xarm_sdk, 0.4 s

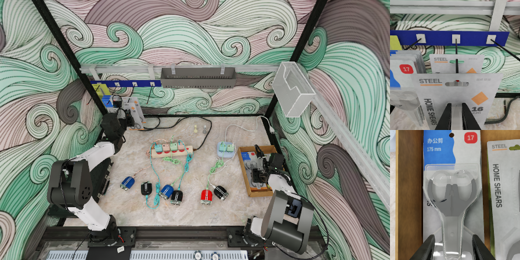R 276 -387 47, 46 4 -89, 4 -100 -2, 46. L 538 300 262, 99 0 -13, 1 -100 1, 12. Camera -108 -69 883, 64 1 -77, 0 -100 -1
right.set_servo_cartesian([275.5, -386.6, 47.2, -178.6, -27.3, 1.5])
right.set_gripper_position(408)
left.set_servo_cartesian([538.4, 299.7, 262.3, 176.3, -82.6, 4.0])
left.set_gripper_position(110)

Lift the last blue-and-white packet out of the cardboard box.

right.set_servo_cartesian([278.5, -385.9, 49.5, -179.2, -28.7, 2.3])
left.set_servo_cartesian([538.6, 299.7, 263.7, 176.1, -82.9, 4.1])
left.set_gripper_position(58)
